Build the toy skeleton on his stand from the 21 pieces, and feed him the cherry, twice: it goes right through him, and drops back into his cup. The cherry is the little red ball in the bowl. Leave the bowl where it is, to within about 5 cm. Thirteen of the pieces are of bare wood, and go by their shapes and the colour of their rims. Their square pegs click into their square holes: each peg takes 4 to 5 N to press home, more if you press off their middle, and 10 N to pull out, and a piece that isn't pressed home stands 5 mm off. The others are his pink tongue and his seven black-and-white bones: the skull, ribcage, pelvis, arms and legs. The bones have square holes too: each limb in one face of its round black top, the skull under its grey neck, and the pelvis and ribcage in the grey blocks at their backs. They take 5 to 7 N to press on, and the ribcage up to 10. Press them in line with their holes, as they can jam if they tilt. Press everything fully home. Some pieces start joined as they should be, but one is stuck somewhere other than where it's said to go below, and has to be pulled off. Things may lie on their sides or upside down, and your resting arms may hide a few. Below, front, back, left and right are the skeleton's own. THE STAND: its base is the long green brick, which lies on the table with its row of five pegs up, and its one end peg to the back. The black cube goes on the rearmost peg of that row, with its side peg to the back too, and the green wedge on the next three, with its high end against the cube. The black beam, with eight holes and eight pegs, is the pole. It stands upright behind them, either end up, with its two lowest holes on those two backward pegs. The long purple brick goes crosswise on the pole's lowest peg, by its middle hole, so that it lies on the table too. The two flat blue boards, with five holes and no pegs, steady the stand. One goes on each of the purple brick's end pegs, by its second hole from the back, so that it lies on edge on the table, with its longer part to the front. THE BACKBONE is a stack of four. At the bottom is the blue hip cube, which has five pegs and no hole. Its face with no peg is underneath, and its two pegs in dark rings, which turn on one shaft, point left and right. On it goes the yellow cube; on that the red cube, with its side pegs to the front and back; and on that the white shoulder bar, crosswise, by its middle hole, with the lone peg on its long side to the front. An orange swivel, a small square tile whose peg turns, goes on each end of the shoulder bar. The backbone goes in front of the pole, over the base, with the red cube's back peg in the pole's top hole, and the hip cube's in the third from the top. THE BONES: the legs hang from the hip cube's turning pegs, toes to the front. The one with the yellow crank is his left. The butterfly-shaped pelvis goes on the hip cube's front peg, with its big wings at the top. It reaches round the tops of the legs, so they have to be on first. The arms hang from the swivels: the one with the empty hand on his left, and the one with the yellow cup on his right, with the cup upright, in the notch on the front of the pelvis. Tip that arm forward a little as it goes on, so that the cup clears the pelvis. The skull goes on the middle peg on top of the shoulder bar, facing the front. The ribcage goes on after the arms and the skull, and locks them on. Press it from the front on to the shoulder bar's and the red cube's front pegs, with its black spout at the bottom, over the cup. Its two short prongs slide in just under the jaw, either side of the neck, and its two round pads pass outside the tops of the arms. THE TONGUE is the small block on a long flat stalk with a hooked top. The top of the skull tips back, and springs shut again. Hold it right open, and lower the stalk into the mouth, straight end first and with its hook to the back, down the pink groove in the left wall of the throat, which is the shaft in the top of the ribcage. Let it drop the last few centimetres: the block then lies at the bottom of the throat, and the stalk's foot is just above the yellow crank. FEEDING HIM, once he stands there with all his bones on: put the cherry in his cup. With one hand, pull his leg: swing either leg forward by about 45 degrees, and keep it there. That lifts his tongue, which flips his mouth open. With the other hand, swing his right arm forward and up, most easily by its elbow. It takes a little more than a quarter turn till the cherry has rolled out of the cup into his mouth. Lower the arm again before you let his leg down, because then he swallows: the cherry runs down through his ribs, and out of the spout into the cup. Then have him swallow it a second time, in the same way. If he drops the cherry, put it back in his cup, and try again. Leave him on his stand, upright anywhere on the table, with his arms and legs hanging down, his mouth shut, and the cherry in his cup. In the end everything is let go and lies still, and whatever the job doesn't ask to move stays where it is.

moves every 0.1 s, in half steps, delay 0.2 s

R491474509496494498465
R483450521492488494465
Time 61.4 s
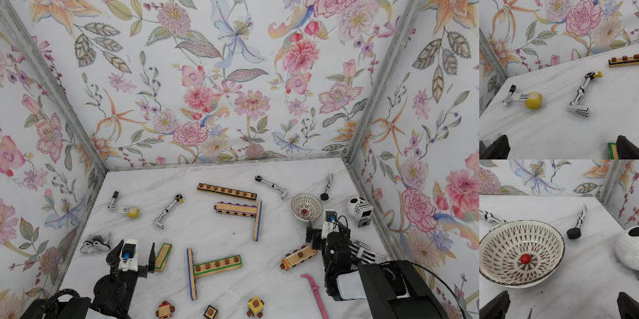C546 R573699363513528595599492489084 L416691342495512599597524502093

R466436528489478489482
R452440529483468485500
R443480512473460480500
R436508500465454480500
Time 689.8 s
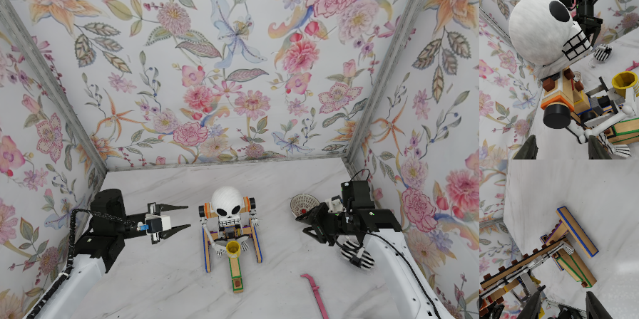C546 R545671342447573543554568451039 L465647340594516531517559421046

R617544487516518431500 L492502507
R621542486514518431500 L492502507
R623540484514518431500 L492502507
R625534484512518431500 L492502507
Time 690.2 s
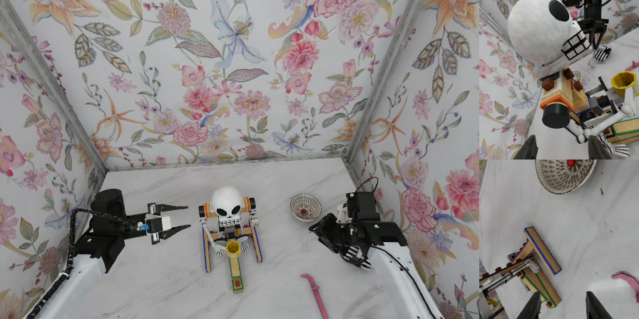C546 R558680338473583549571552452039 L465647340594516531517559421046

R625530482512518429500 L492502507
R626526480510518429500 L492500507
R622522480508518432500 L494498508
R603510486507518446500 L498496506
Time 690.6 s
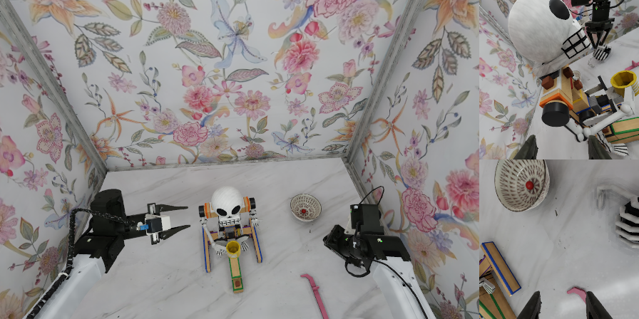C546 R571686333497586551582531452039 L465648340593517532517557420046

R593506490507518452500 L498498506
R585506491507518456500 L498498506
R579506489506518460500 L498498506
R575502491506518464500 L498498506
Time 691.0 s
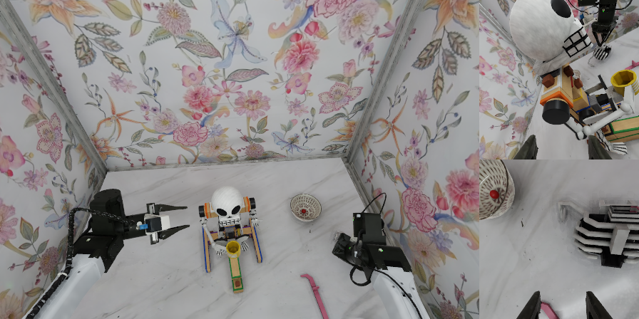C546 R579689331511586551586518452039 L464648340593517532517557420046

R569496492508518468500 L498498506
R558492496510516473500 L500498506
R554494495509516477500 L500498504
R552496497507516478500 L500502504
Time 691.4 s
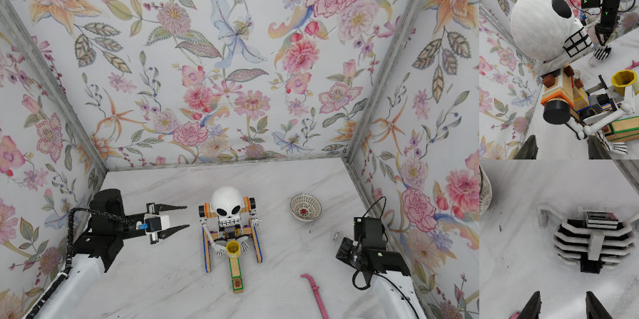C546 R584692330520584550587509451039 L464647340593517532517557420046

R554500497507518478500 L500502504
R552500499507518478500 L500502504
R550500497507518480500 L500502504
R546496499507518482500 L500502504
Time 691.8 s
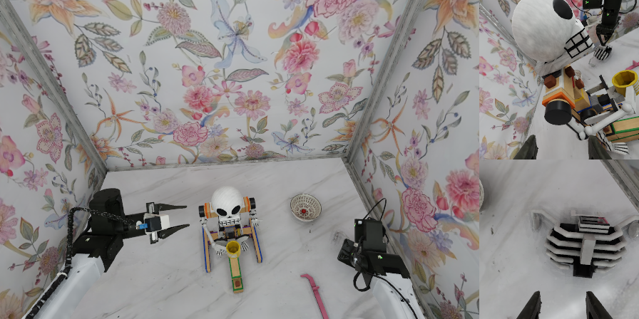C546 R586693330523583550587505451039 L464647340593517532517558420046

R544494499507518484500 L500502504
R540494497507516486500 L500504504
R540494495505516486500 L500504502
R538494494505516486500
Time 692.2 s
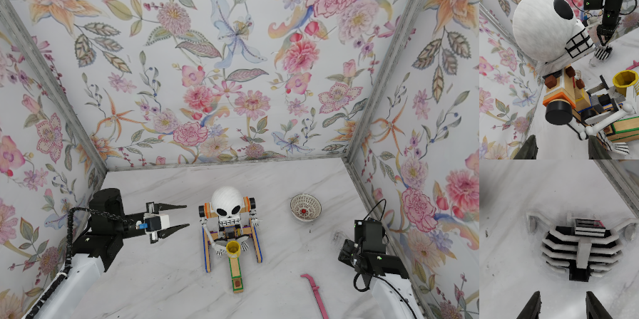C546 R587693331525582551587504451039 L464647340593517533517558420046

R536494494505516488500
R536494494505518488500
R536494494507518488500
R536494494507518488500
R536494494507518488500
R536492494507518488500
R536492496507518488500
R532490496507516488500
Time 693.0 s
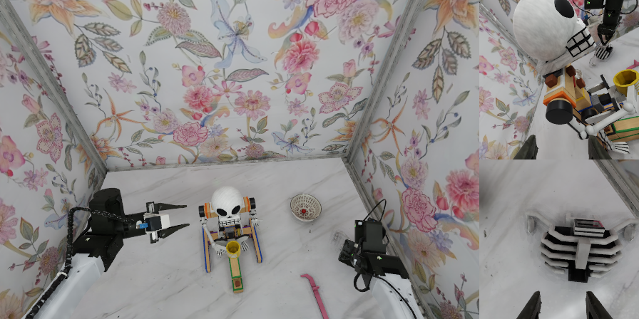C546 R588694330526582550587503450039 L464647340593517533518558420046

R528490498507514490500
R528492496505514490500
R526492496504514492500
R526492496504512492500
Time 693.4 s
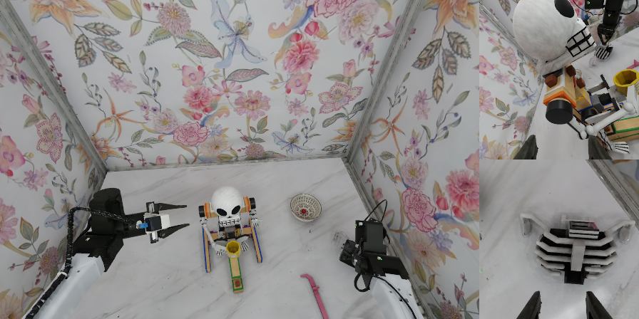C546 R588693330527582551586502449039 L464647341593517533518558420046

R526492496504512492500
R524492496504512492500
R524492498504512492500
R524492498504512492500
R524492498504512492500
R524492498504512492500
R524492498504512492500
R520492497504510492500
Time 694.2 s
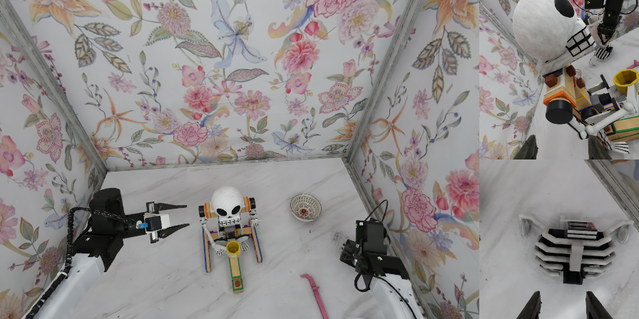C546 R589693330528582550586502449039 L464647341593517533518558420046

R514494497504508494500
R508496499504506496500
R504498498
hold
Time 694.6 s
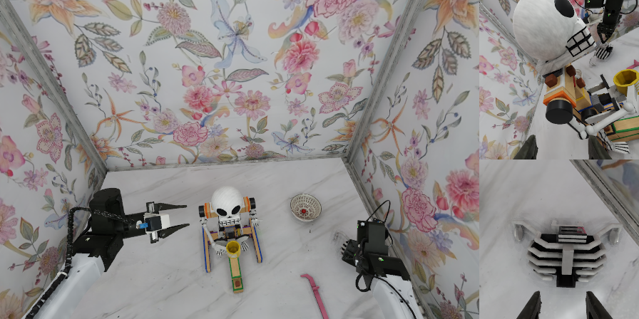C546 R591693330532580551584500446039 L464647341593517533518558420046

hold
hold
hold
hold
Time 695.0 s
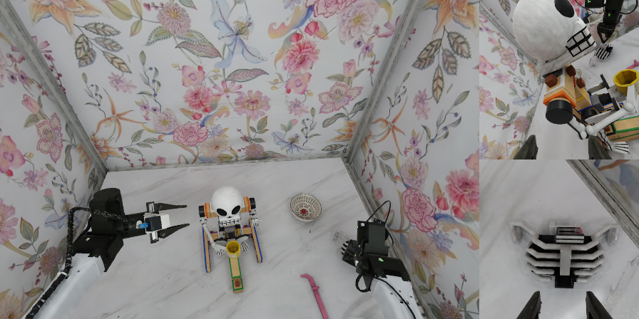C546 R591693330533580550584500445039 L464647341593517533518558420046

hold
hold
hold
R507514508
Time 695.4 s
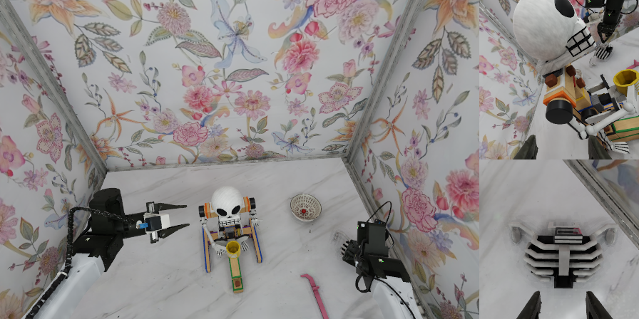C546 R592692330534579551583500444039 L464647341593517533518557420046

R513526515
R513528517
R511526519
R509520523
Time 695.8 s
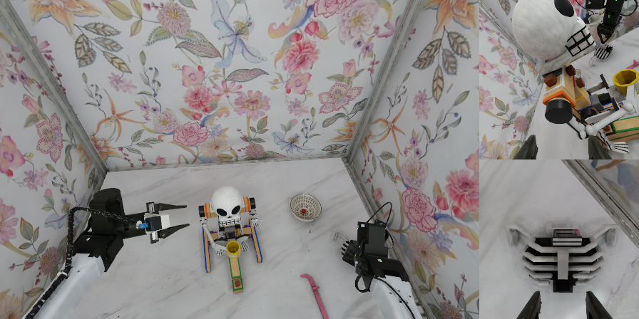C546 R593696330535580550582500443039 L464647340593517533518557420046

R505518522502494502500
R503520518500494502500
R501516516500494502500
R501516516500494502500
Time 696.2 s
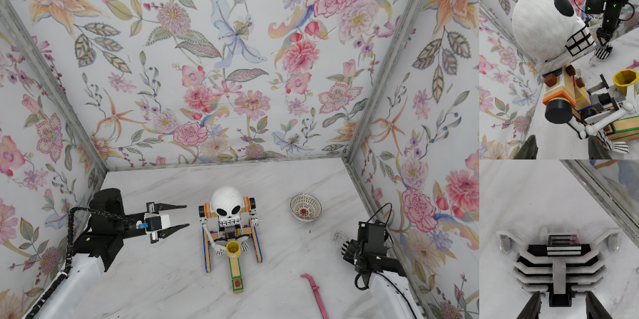C546 R595698333535579550582500442039 L464647340593517533518557420046

R503516514500494502500
R501516514500494502500
R499512510500494502500
R496508508500494500500
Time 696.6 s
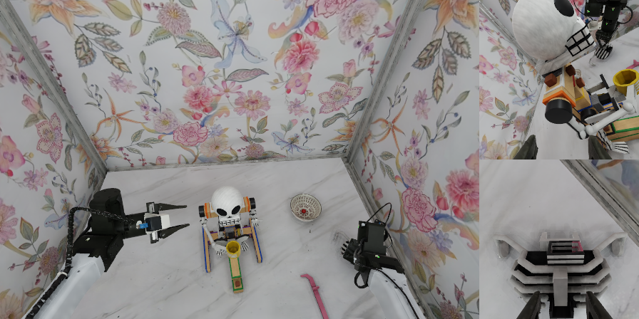C546 R596700334535579550581501442039 L464647340593517533518557420046

R496506506498494500500
R496506504498494502500
R498506502498494502500
R496506504498494502500
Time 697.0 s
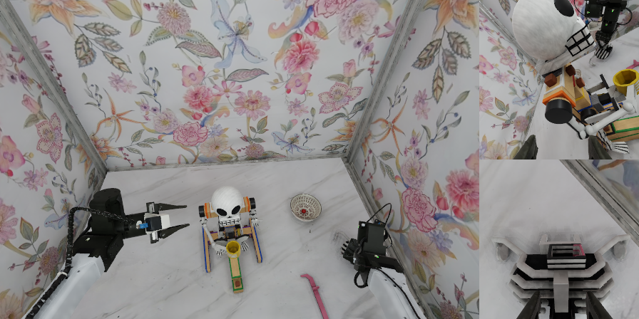C546 R596701335535579551581501442039 L464647340593517533518557420046

R496506502498494502500
R496506502496494502500
R496506502496494502500
R496506502496494502500
R496506502496494502500
R496506502496494502500
R496504502
R496500502
hold
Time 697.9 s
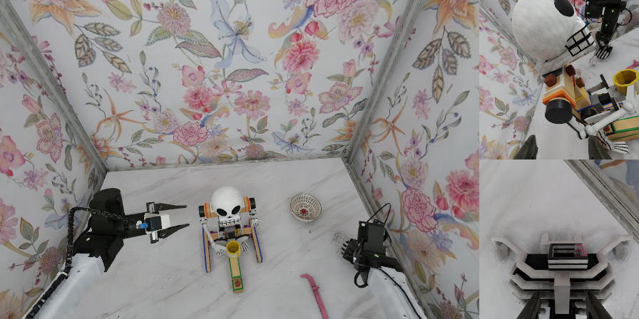C546 R596702335534579550583501444039 L464647340593517533518557420046

hold
hold
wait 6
R500496502502500500461
R502496502502500500461
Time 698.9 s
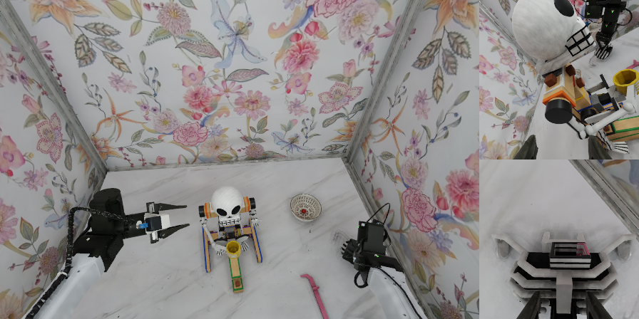C546 R595702335533580550583501444039 L464647340593517533518557420046

R502496504502500500485
R500496504502500500490
R502496504502500500490
R502496504502500500490
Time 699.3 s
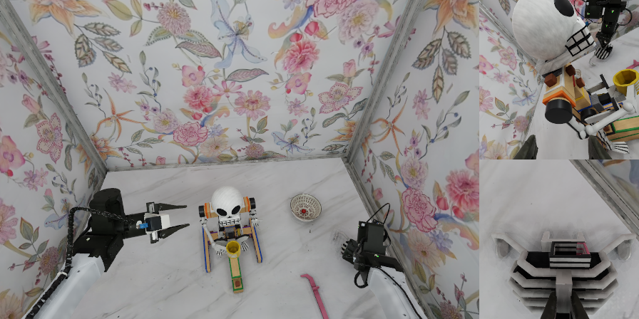C546 R595702335533580550583501445012 L464647340593517533518557420046

R502496504
R502496504
R502496504
R502496504
R502496504
R500496502
R500496502
R500496502
R500496502
R500496502
R500496502
R500496502
R500496502
R500468502 L500496504486498495460
R502440502 L498492508471494490460
R496424504511496487490 L497488510457492485476
R490426499516492475490 L495480512453490485500
R479442489518490465490 L495474514451490483500
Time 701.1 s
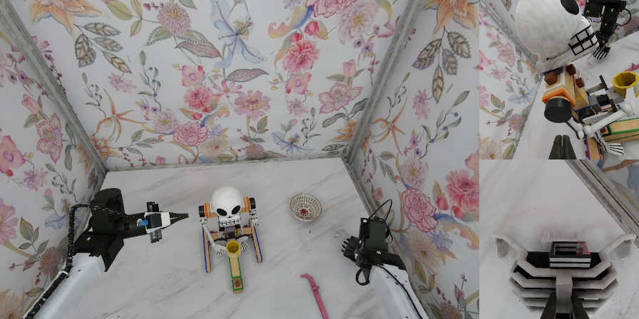C546 R595692337534576555584502445012 L464648341593518533522544413000

R477448491519490459490 L495470516449490483500
R473450490523494459490 L493474516447490485500
R472448494527496460490 L493476516445490485500
R466442498534498466490 L493478514447490485500
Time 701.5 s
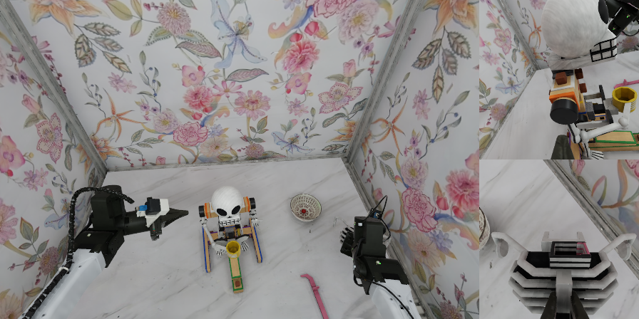C546 R589683337538564566588496453012 L464647343593519532528524407000

R466438502538500470490 L495480512447492485500
R480452501531504478490 L496482508459494489500
R476454501535506486490 L496482508461494490500
R468452498537504492490 L496482508461494490500
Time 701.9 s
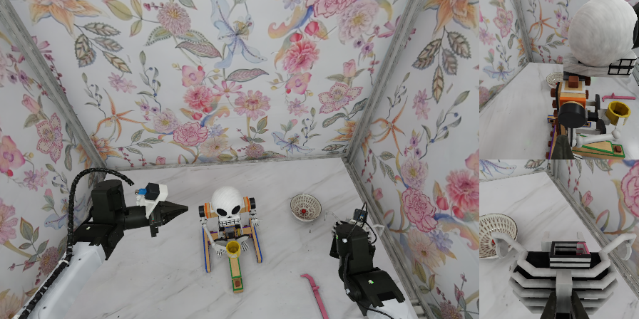C546 R580673338539547579592491461012 L464646345593521532533498406000

R466456498534502496490 L496482508467496490500
R464452496538502502490 L495482510465496490500
R460452494540502506490 L496480508463496490500
R462460492534502508490 L498480506467496490500
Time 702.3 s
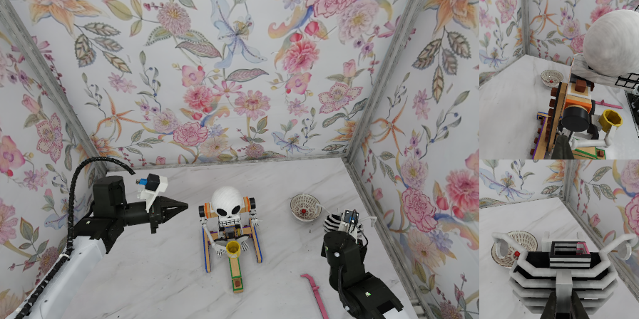C546 R572666338535534587593494465012 L464645346592523531535480409000

R461458490533500512490 L498480506465498490500
R457456485535500516490 L498482506461498490500
R463462486531500516490 L498482506467498490500
R461462482531498522490 L500482504463498490500
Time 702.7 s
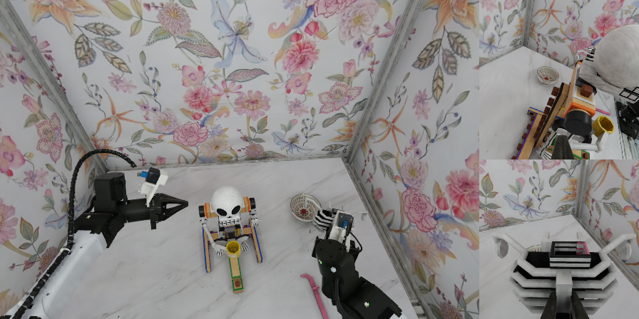C546 R562659337526522594596503472012 L464645348592525529537462415000

R459462477531496524490 L502482504461500488500
R463470480525496522490 L502480504467500490500
R459470475525494524490 L504484502465502490500
R458468473522494527490 L506486502461502490500
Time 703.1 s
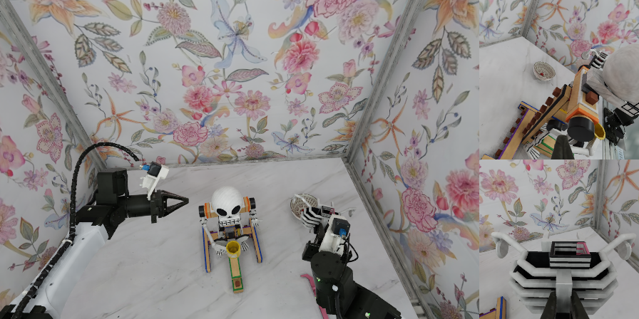C546 R552651333515510598597517484012 L464645350593527527537444426000

R462476474521494523490 L506484502467502490500
R462476470518492525490 L510486501465502490500
R460474465516490529490 L512486499460504492500
R462478468512490525490 L512484501466504492500
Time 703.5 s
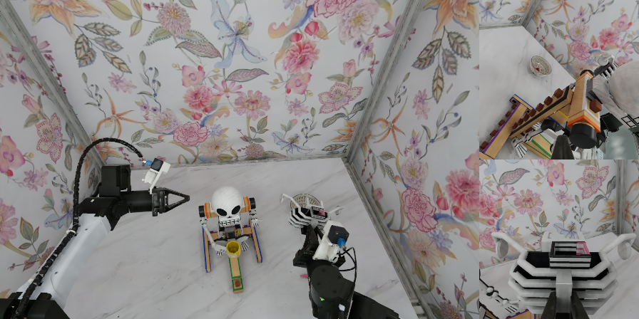C546 R543645329504502600595530495012 L464646352593529524537430439000

R460478463510488525490 L514488503464506492500
R457478457508486525490 L518494497462508492500
R451478455509484523490 L522492499464508492500
R447484453507484514490 L526494500464508494500
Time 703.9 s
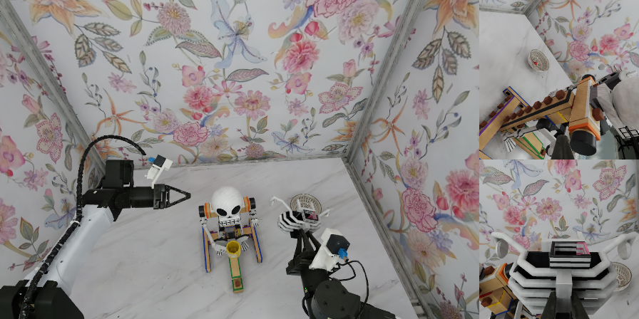C546 R535641323494497600591540507012 L465646355593531520536421450000

R445488450505486508490 L528494502462510494500
R439492446504484502490 L532494506462510496500
R460500465502490498490 L522494497472508496500
R460510469503494488490 L528498498470510496500
